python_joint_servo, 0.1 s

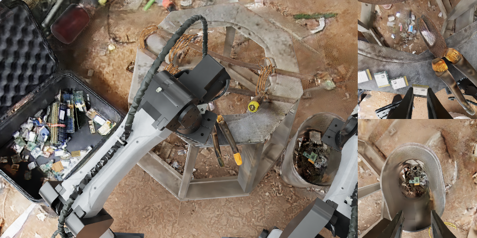R joints -34 84 67 -52 -1 -2, 277 -390 240, 30 -19 -93, -52 -86 0, 38. L joints -43 97 116 -93 0 -20, 240 -15 383, 19 -18 -96, -40 -91 9, 20. Camera -45 7 1096, 39 2 -92, 4 -100 0
right.servo_j([-0.585, 1.465, 1.168, -0.910, -0.015, -0.041])
right.gripper.move(0.038)
left.servo_j([-0.753, 1.692, 2.018, -1.632, 0.001, -0.348])
left.gripper.move(0.020)

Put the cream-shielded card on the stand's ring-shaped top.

right.gripper.move(0.039)
left.servo_j([-0.756, 1.689, 2.013, -1.624, -0.006, -0.348])
left.gripper.move(0.035)
